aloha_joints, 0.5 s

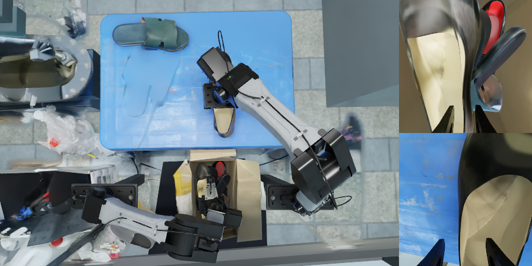R joints 38 116 86 -55 -8 35, 299 -43 51, -1 17 -99, 6 -98 -17, 51. L joints -103 164 81 -10 -6 -106, -61 -36 -285, 11 3 -99, 6 -100 -2, 27. Camera 157 -5 858, 5 1 -100, 0 -100 -1
[-1.796, 2.864, 1.416, -0.172, -0.097, -1.856, 0.29, 0.666, 2.018, 1.499, -0.956, -0.143, 0.612, 0.55]

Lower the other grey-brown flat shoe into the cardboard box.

[-1.827, 2.627, 1.400, -0.357, -0.102, -1.853, 0.30, 0.682, 2.045, 1.464, -0.908, -0.136, 0.628, 0.54]
